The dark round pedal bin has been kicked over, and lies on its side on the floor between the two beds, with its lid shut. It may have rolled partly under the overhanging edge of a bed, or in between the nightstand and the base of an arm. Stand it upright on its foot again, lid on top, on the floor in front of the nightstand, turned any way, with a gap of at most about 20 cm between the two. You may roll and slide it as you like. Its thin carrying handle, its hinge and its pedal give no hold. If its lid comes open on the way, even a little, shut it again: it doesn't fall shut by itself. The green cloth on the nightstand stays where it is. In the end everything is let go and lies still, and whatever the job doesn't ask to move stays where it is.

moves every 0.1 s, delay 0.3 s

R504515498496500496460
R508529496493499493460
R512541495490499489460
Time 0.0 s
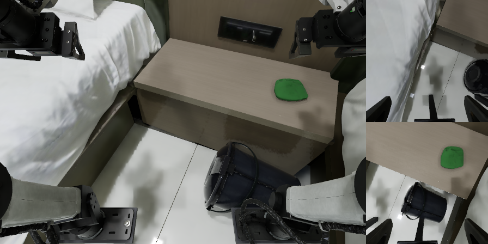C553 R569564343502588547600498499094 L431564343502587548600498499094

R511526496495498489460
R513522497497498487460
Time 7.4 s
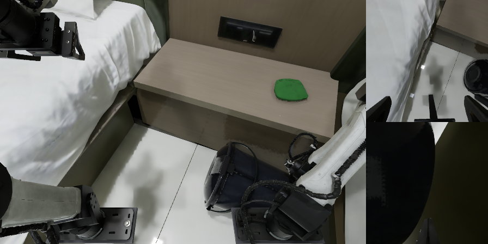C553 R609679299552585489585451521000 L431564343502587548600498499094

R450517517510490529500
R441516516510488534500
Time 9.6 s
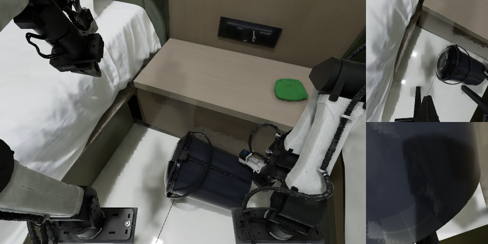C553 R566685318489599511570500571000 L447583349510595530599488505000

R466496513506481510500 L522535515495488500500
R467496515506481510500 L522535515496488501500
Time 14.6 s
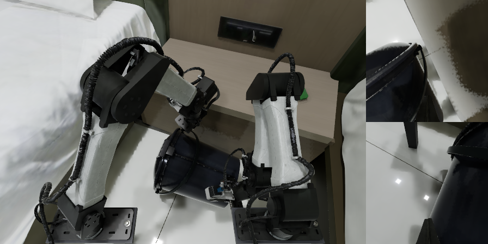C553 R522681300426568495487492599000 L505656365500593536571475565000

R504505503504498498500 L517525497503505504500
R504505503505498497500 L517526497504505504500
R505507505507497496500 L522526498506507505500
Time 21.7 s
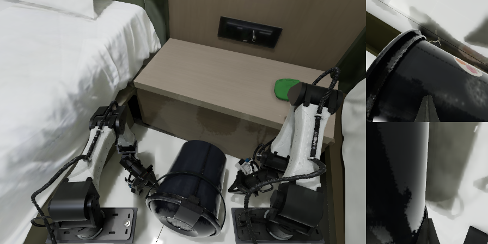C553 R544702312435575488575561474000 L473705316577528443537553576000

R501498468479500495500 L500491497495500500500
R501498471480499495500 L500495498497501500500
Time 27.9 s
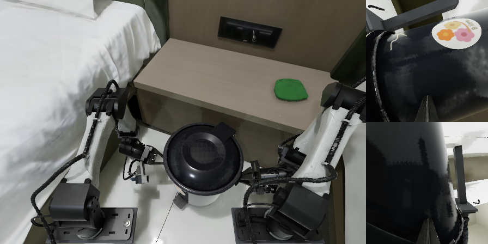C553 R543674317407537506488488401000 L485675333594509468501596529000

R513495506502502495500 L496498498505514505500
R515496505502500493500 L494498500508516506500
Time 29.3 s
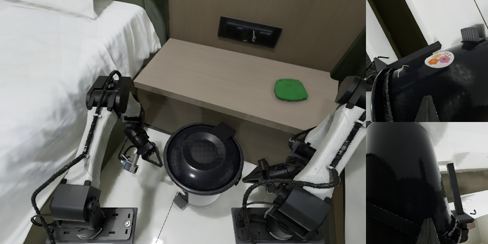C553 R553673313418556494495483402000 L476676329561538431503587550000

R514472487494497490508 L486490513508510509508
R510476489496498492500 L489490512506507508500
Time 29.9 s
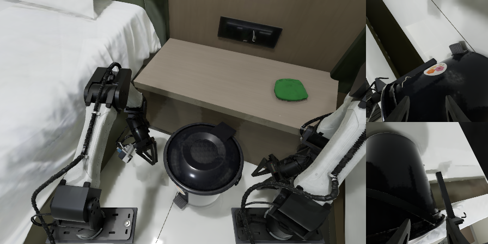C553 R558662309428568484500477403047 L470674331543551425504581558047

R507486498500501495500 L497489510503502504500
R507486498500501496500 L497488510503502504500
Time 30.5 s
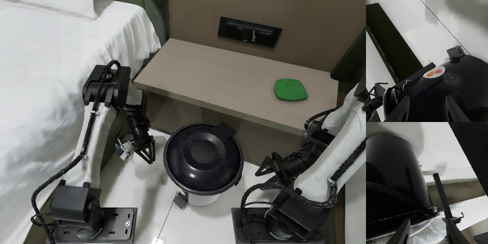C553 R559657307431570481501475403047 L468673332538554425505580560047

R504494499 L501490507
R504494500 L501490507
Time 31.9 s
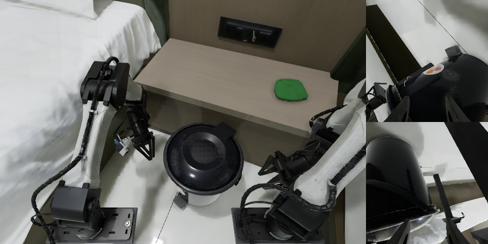C553 R560655307433572483499476403047 L468670334536557426502579561047

hold
hold
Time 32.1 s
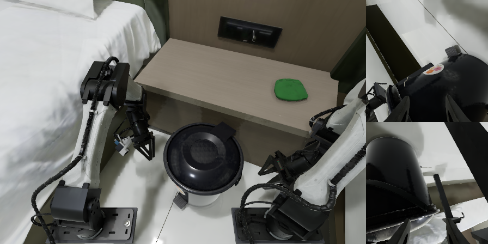C553 R560655307433572483499476403047 L468670334536557426502579561047

hold
hold
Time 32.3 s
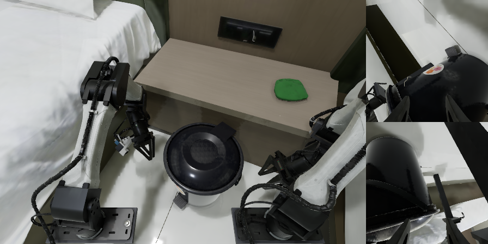C553 R560655307433572483499476403047 L468670334536557426502579561047

hold
hold
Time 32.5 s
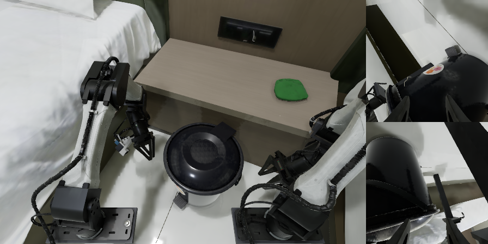C553 R560655307433572483499476403047 L468670334536557426502579561047

done
